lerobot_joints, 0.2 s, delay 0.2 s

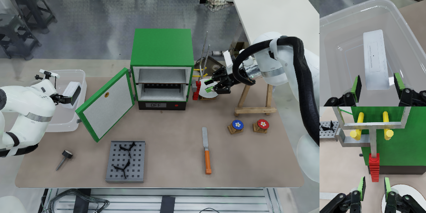R joints 32 12 -32 -114 65 107 -119, 583 -203 159, 2 82 -57, 100 -2 1, 40. L joints -48 -6 51 -143 -58 175 72, 576 474 82, 61 -12 -78, -22 -98 -2, 65. Camera 1 -1 867, 56 1 -83, 1 -100 -1
{"right_j1.pos": 32.0, "right_j2.pos": 12.0, "right_j3.pos": -31.6, "right_j4.pos": -113.7, "right_j5.pos": 65.5, "right_j6.pos": 107.4, "right_j7.pos": -119.3, "right_grip.pos": 46, "left_j1.pos": -47.6, "left_j2.pos": -6.0, "left_j3.pos": 50.8, "left_j4.pos": -143.2, "left_j5.pos": -57.8, "left_j6.pos": 175.2, "left_j7.pos": 72.5, "left_grip.pos": 75}

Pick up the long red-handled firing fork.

{"right_j1.pos": 32.0, "right_j2.pos": 12.0, "right_j3.pos": -31.6, "right_j4.pos": -113.7, "right_j5.pos": 65.5, "right_j6.pos": 107.4, "right_j7.pos": -119.3, "right_grip.pos": 46, "left_j1.pos": -33.7, "left_j2.pos": -12.4, "left_j3.pos": 39.6, "left_j4.pos": -148.6, "left_j5.pos": -37.8, "left_j6.pos": 175.4, "left_j7.pos": 56.1, "left_grip.pos": 75}
